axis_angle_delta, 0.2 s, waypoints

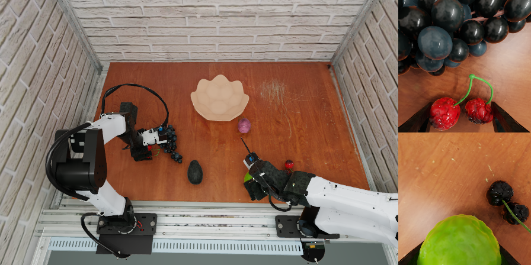R 149 -141 32, 41 24 -88, 52 -86 1, 70. L 274 264 18, 6 -24 -97, -96 -28 1, 65. Camera -131 34 862, 50 3 -86, 2 -100 -2

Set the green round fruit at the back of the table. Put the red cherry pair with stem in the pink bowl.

right position: 0.1 0.0 3.1; rotation: 0.16 -0.99 -0.03 0.1; gripper: 6.7
left position: 0.1 0.0 3.1; rotation: 0.01 -1.00 -0.01 0.1; gripper: 6.1
